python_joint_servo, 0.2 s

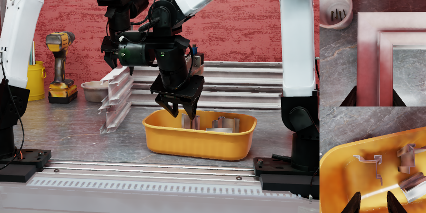R joints 77 95 61 -58 31 100, 149 -61 84, 49 -16 -85, -37 -93 -4, 35. L joints -28 110 90 -47 -14 -26, 418 122 131, 45 2 -89, 1 -100 -2, 37. Camera -870 -114 351, 96 10 -24, 10 -99 0
right.servo_j([1.343, 1.658, 1.065, -1.011, 0.537, 1.750])
right.gripper.move(0.035)
left.servo_j([-0.493, 1.922, 1.575, -0.813, -0.238, -0.457])
left.gripper.move(0.037)

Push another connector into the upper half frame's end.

right.servo_j([1.368, 1.686, 1.097, -1.097, 0.579, 1.795])
left.gripper.move(0.000)
